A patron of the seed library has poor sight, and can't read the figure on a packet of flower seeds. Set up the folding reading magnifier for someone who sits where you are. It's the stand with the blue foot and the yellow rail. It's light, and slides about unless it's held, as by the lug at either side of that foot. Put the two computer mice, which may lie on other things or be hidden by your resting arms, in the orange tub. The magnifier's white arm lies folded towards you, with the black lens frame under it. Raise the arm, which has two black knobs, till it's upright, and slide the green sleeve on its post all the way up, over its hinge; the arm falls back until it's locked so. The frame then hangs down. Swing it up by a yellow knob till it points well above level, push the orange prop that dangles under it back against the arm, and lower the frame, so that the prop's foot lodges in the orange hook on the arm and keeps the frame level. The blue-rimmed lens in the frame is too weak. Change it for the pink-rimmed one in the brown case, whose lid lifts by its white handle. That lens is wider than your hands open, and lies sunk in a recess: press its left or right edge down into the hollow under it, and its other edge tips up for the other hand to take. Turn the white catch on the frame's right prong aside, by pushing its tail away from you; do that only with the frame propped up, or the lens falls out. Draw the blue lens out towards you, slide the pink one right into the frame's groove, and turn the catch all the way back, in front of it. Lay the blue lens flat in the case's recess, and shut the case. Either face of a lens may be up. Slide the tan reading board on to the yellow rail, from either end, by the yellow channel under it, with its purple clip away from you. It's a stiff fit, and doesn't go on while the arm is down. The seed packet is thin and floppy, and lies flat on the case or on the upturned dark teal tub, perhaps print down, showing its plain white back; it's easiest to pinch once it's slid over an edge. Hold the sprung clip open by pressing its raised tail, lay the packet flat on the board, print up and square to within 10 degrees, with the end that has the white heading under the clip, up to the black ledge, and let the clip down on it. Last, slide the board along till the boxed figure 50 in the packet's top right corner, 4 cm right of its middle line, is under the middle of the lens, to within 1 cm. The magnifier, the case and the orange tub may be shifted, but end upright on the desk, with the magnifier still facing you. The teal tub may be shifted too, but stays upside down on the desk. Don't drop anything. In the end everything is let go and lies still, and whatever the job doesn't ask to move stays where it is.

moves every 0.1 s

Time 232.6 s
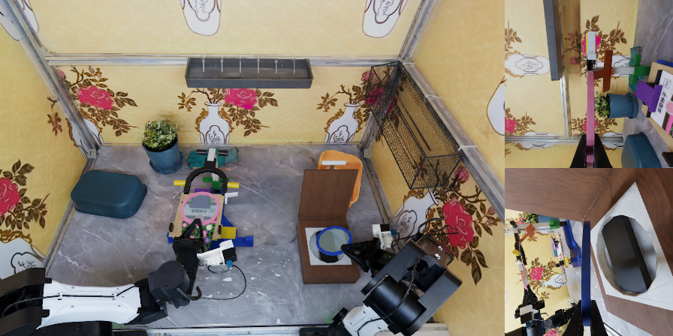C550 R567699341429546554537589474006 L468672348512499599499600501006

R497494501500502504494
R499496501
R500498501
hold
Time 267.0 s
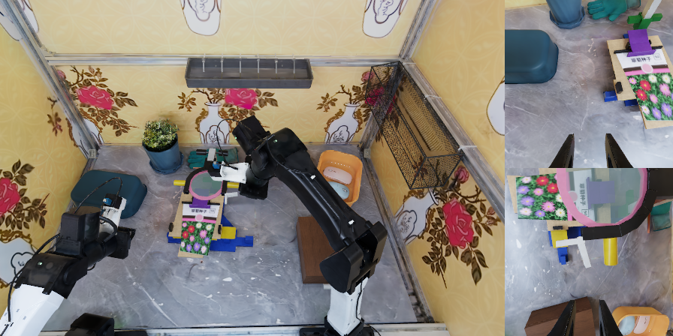C550 R500665367474593525511477597022 L419683346512571569598500482029

R490508502499490498500
R488509502499490498500
R488510502499489498500
R488509502499489497500
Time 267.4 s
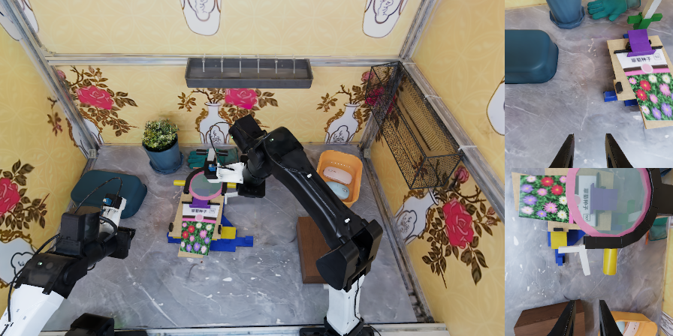C550 R497665368473593525501474597022 L419683346512571569598500482029

R489509502499491498500
R492510501498494498500
R496510500497496498500
R497510501497498499500
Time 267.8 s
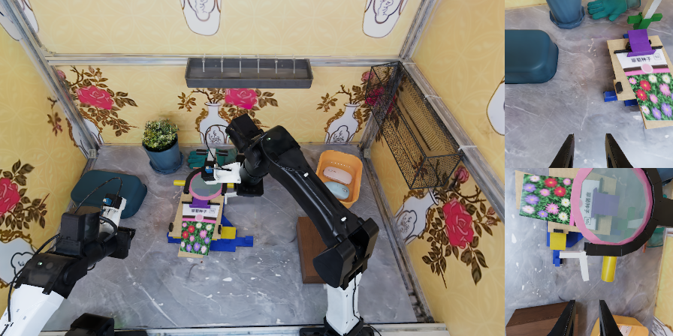C550 R496665368473593525495473596022 L419683346512571569598500482029

R497510501496499499500
R497511500496499499500
R497510500497500499500
R499506500
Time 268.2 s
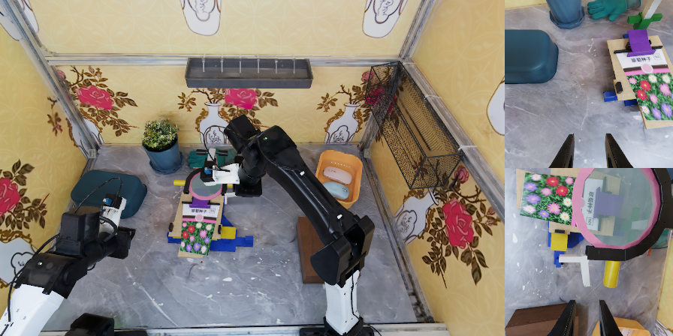C550 R495667368473594522494475597022 L419683346512571569598500482029

R500502499
R500502499
hold
hold
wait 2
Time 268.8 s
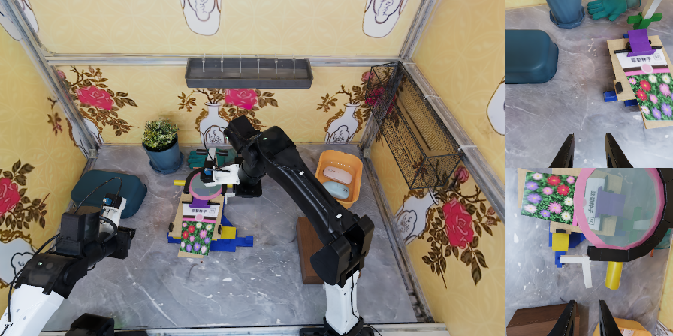C550 R495667368473594522493476597022 L419683346512571569598500482029

hold
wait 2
R498503501500499501500
R496507502
R494509502500498501500
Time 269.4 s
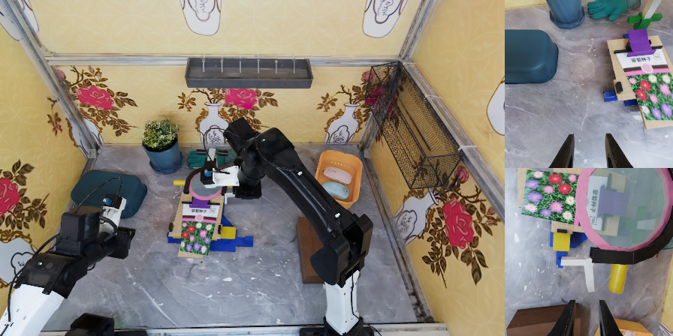C550 R495670368474594520493477597022 L419683346512571569598500482029

R493508503501497501500
R492507504502497501500
R493508504502498501500
R494507504
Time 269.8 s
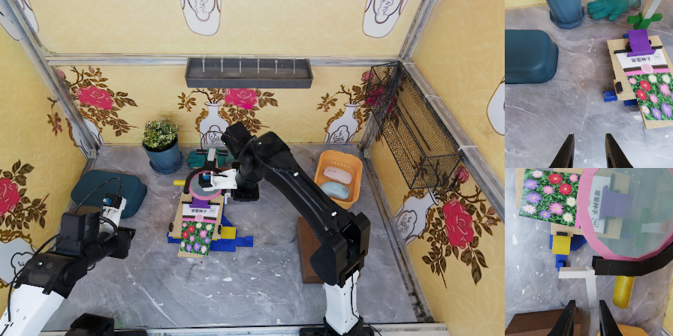C550 R493673368474595519492478597022 L419683346512571569598500482029

R495506505
R496503504502499502500
R496503504
R496504504
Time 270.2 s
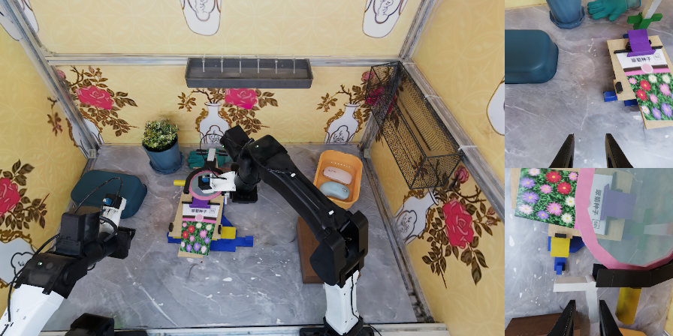C550 R492676369474595519492478597022 L419683346512571569598500482029

R496501504
R497499503
R498497502
R498497501
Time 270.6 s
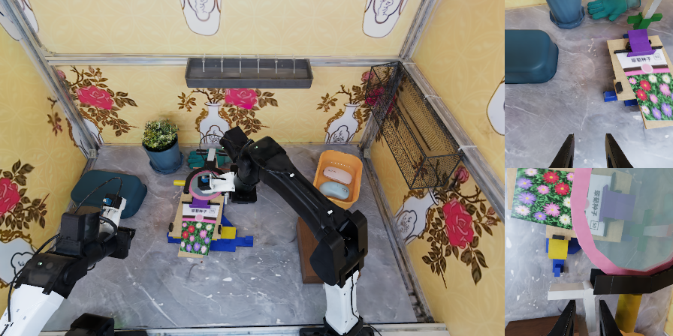C550 R492677370473594520492477597022 L419683346512571569598500482029

R499496501
R499497501
R499497500
R499497500
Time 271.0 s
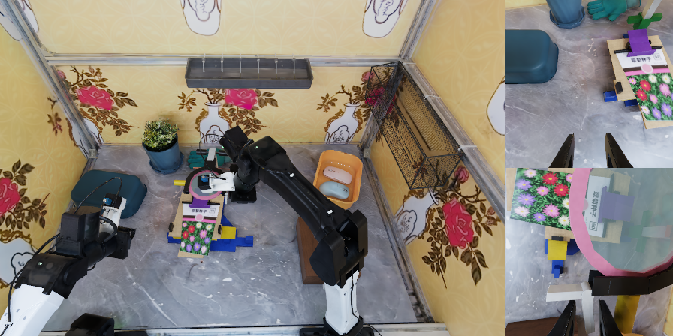C550 R491677370473594520492477597022 L419683346512571569598500482029

R500497500
R500497499
R500497499
R500497500
R501497499
R501497500
R501498500
R500498500
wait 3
R501499498499508501494
R501499497498515502494
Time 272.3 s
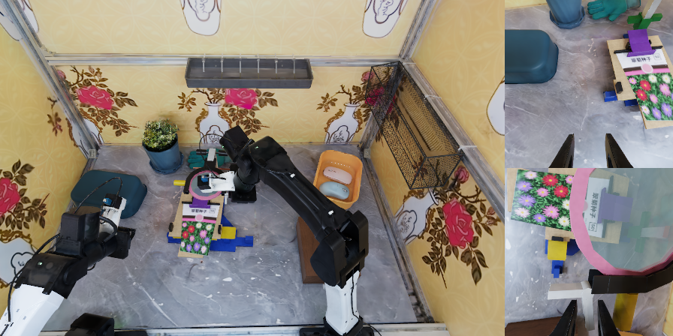C550 R491676369472594521494477597018 L419683346512571569598500482029

R501499495497522503492
R501501496496526502494
R501504495495528502500
R501505494495529502500
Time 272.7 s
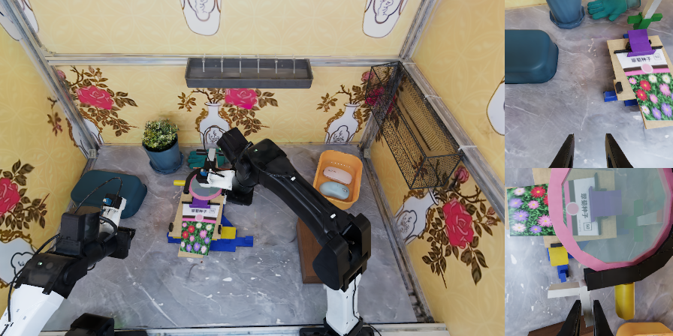C550 R491675369474593525516479596012 L419683346512571569598500482029

R501505492494529503500
R500505492494530504500
R500505493494530504500
R499505493495530504500
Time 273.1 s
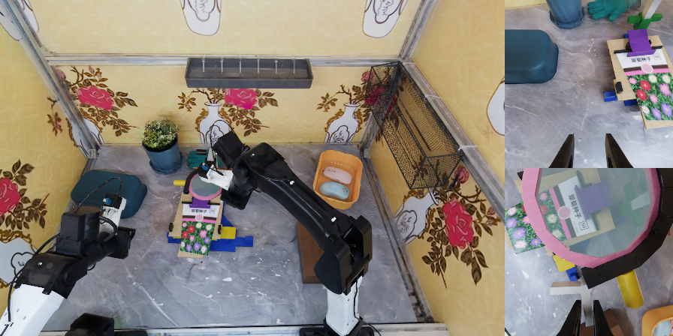C550 R490675367477593528542483589012 L419683346512571569598500482029

R499505493495530504500
R498505493495530504500
R498505494495530504500
R498505494495529504500
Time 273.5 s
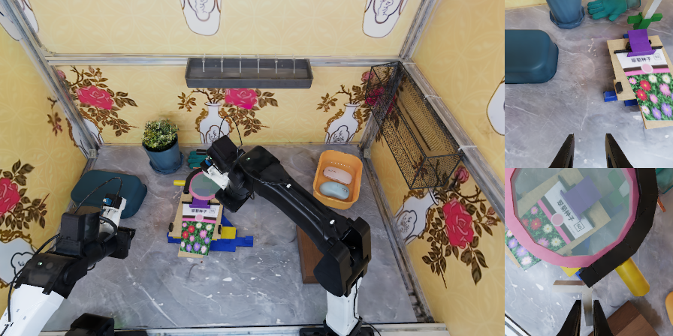C550 R489675365480593531565489575012 L419683346512571569598500482029

R498505495495529504500
R498505495495530504500
R497505496495530504500
R497506497495530503500
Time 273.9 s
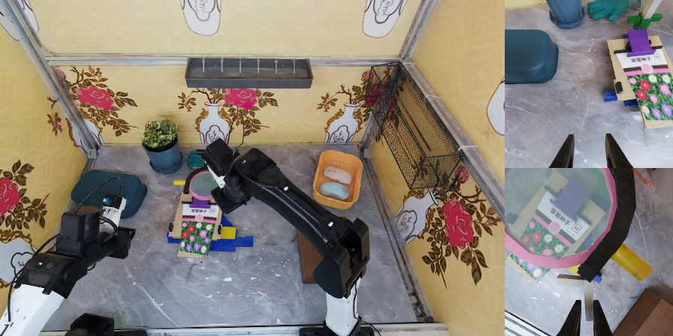C550 R488674363483593533583496556012 L419683346512571569598500482029

R496507498496530503500
R495510500496530503500
R496510501497522501500
R497510502497515499500
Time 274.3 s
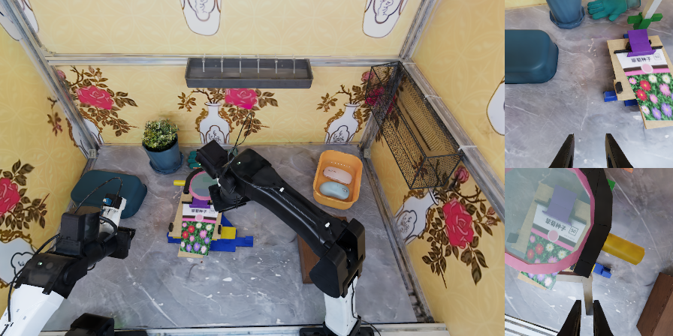C550 R487674362486593534594501535012 L419683346512571569598500482029

R498510502498508498500
R497511502498505498500
R497511502499503498500
R497511502499502497500
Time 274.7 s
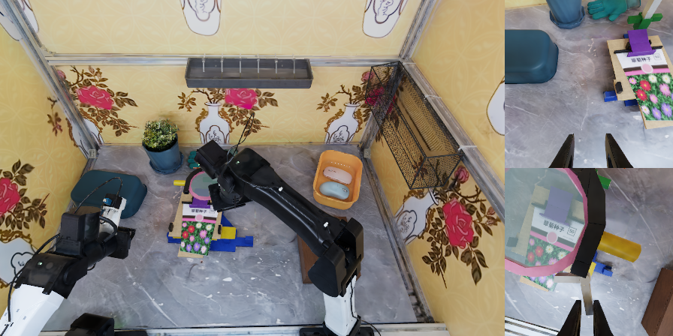C550 R487674362487593534595502531012 L419683346512571569598500482029

R497510502499501497500
R497508502
R497504502
R498499501
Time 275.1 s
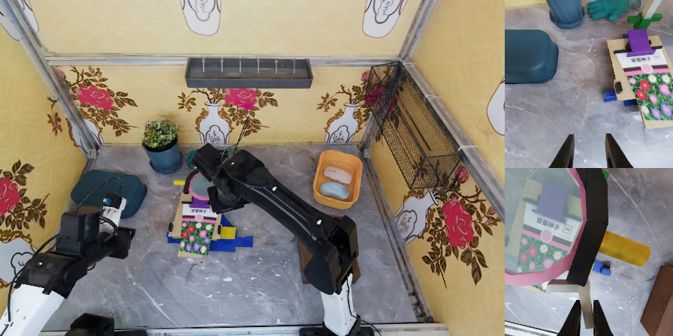C550 R487677362491594533595499530012 L419683346512571569598500482029

R498497501
R498497501
R498497501
R498498501
R498498501
R498498501
R498498501
R498498501
R498498501
R498498501501500501506
R498498501501500501506
R499498501
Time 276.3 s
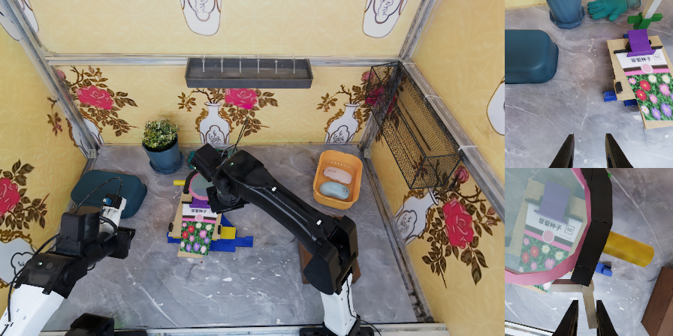C550 R486677362490594533595499530017 L419683346512571569598500482029

R501498502
R501498502
R501498501
R501499501
hold
R502489497
R504478493
R505470489
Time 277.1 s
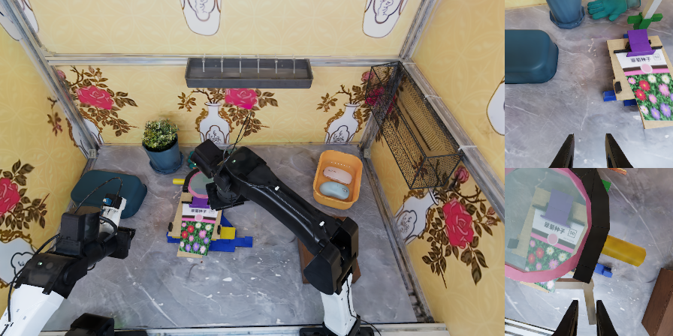C550 R486671362487592536595501530017 L419683346512571569598500482029

R507472485
R523489485497501496500
R540506488496502494500
R556516491496504492500
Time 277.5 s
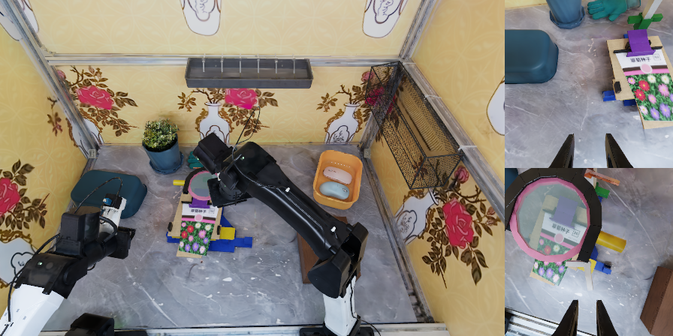C550 R489666360486592537595503530017 L419683346512571569598500482029

R547506496499503495500
R543498499502502498500
R544501500502501498500
R551507498501501497500
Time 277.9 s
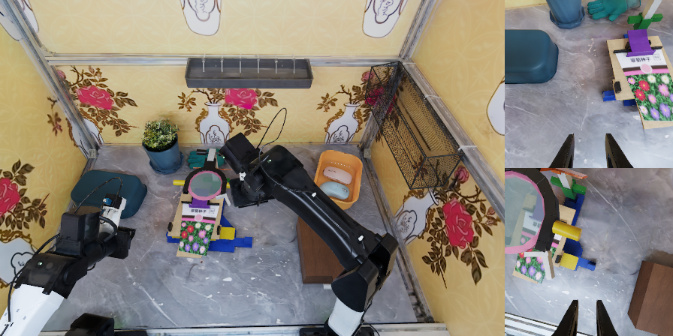C550 R502665360486591540596503526017 L419683346512571569598500482029

R542506499501501496500
R540504498501501497500
R540505498501500497500
R549509497500501496500
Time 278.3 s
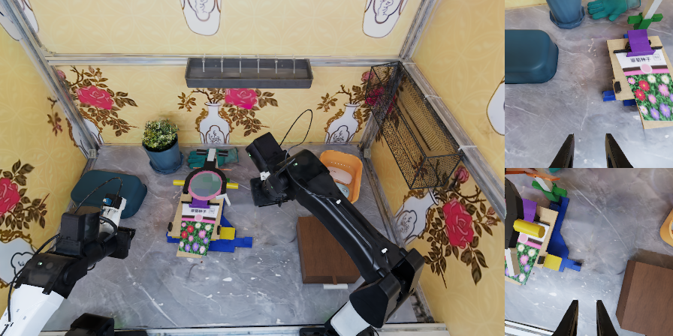C550 R514665362487589543597503523017 L419683346512571569598500482029

R541507497500501496500
R539506496501500497500
R540507496500500497500
R546510496500500497500
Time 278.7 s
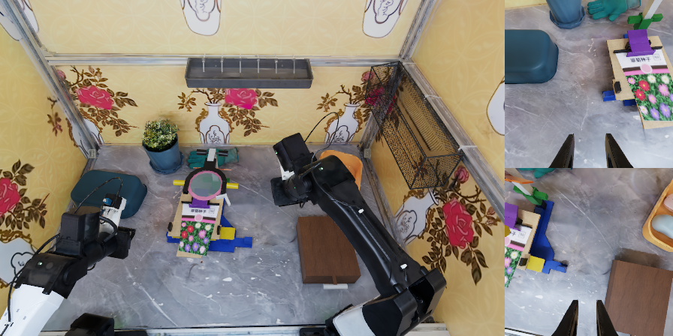C550 R527664363488587547598503520017 L419683346512571569598500482029

R538508496
R531508494499498497500
R526509494499498498500
R525511493498499498500
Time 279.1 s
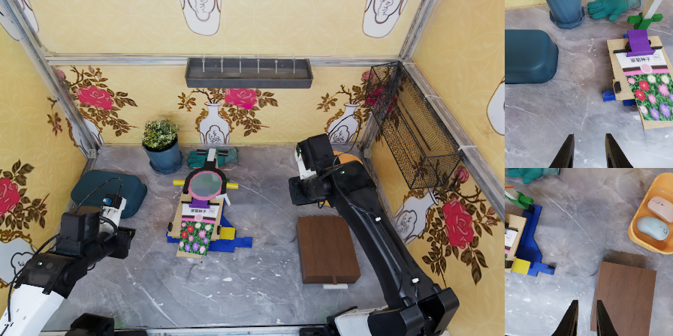C550 R537664364489586551598502519017 L419683346512571569598500482029

R524510493497499498500
R518509493497499498500
R515510493497499498500
R513511492497499498500
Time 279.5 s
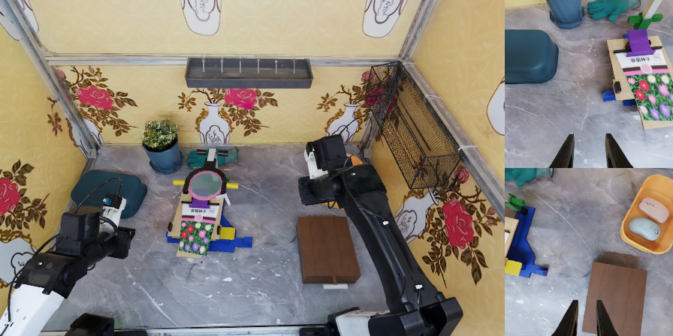C550 R542664364489585552598501518017 L419683346512571569598500482029

R514510491497499498500
R514510492497499498500
R514510492496499498500
R510511492496499498500
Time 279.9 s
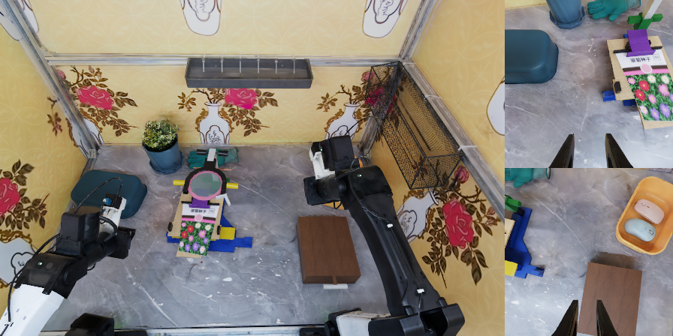C550 R545663364489584553598501518017 L419683346512571569598500482029

R507511491495499499500
R504511491495499499500
R505511490495500499500
R505511490495500498500
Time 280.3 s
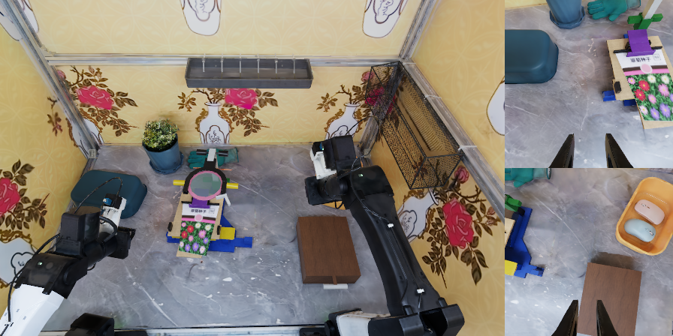C550 R545664364489584553598501519017 L419683346512571569598500482029

R505511490495500498500
R504510491496500499500
R504507493497501499500
R502504495
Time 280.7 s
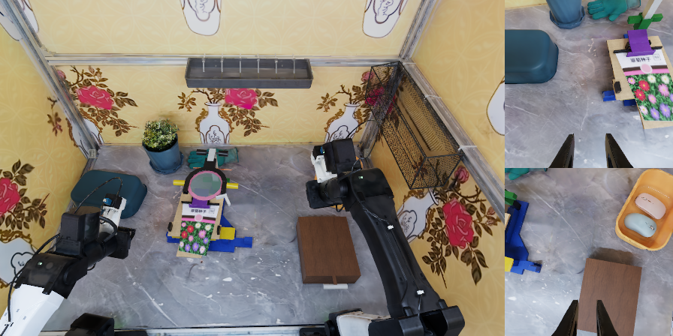C550 R546666363490586551598501519017 L419683346512571569598500482029

R501502497
R501501498
hold
hold
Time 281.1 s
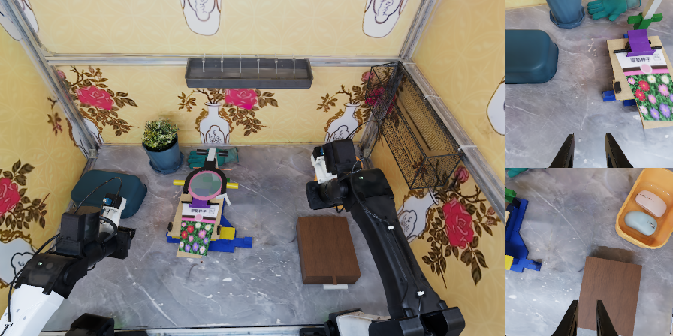C550 R546666362490586550598501519017 L419683346512571569598500482029

hold
hold
hold
hold
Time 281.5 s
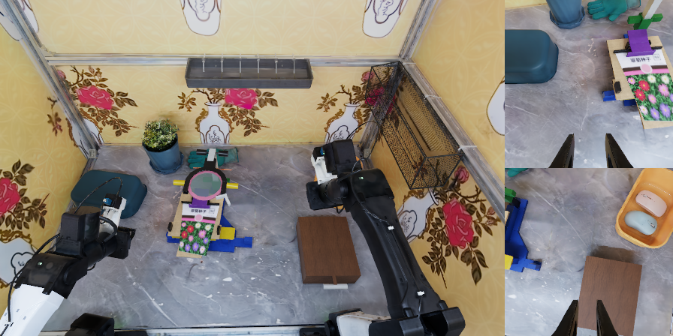C550 R546666362490586550598501519017 L419683346512571569598500482029

hold
hold
hold
hold
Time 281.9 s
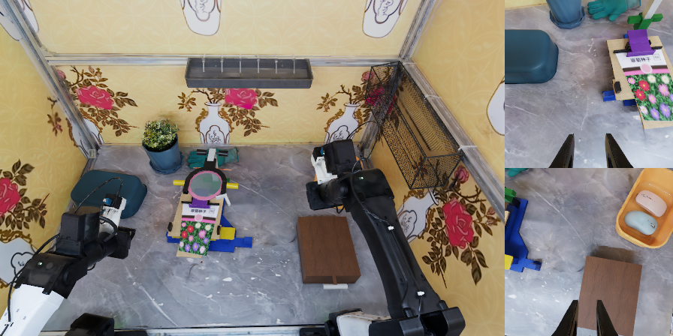C550 R546666362490586550598501519017 L419683346512571569598500482029

hold
hold
hold
hold
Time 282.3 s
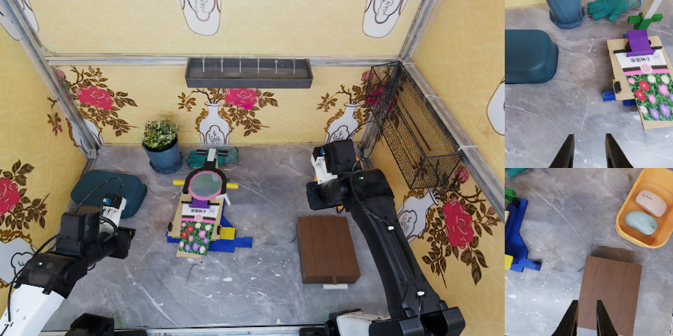C550 R546666362490586550598501519017 L419683346512571569598500482029

done
